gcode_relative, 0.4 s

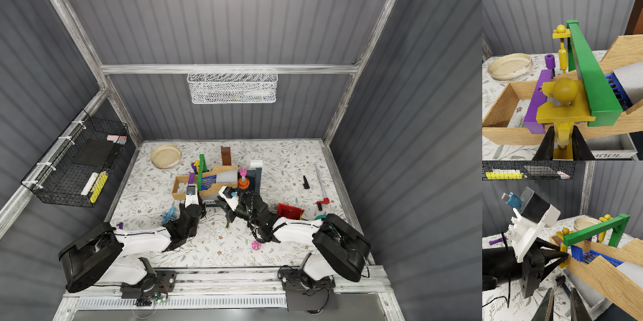R 252 35 184, 50 85 -17, 86 -50 0, 16. L 310 144 126, 96 5 -28, 2 -100 -8, 15. Camera -119 -55 894, 63 0 -78, -1 -100 -1

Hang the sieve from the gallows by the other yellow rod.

T1 G91 G1 X0.0 Y0.0 Z0.0 A0.0 B0.0 C0.0 S15.2
T2 G91 G1 X-0.5 Y-0.5 Z-4.7 A-0.4 B0.5 C-0.4 S28.3
